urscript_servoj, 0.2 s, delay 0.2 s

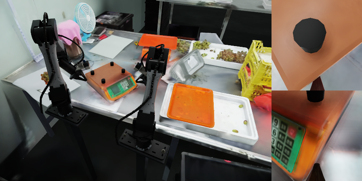R joints 11 154 114 -50 -56 -89, 443 23 32, -17 82 -55, 98 19 -3, 0. L joints 41 117 60 -41 38 102, 289 326 56, 31 -54 -78, -85 -52 2, 0. Camera -364 -346 731, 68 32 -66, 42 -91 0
servoj([0.1993, 2.6944, 1.9887, -0.8801, -0.9860, -1.5544]) # right
rq_move(255) # right
servoj([0.7181, 2.0480, 1.0535, -0.7241, 0.6578, 1.7815]) # left
rq_move(255) # left

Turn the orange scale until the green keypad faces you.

servoj([0.2245, 2.6845, 1.9480, -1.0014, -1.0035, -1.6018]) # right
servoj([0.6805, 2.0590, 1.1132, -0.6615, 0.7548, 1.7878]) # left
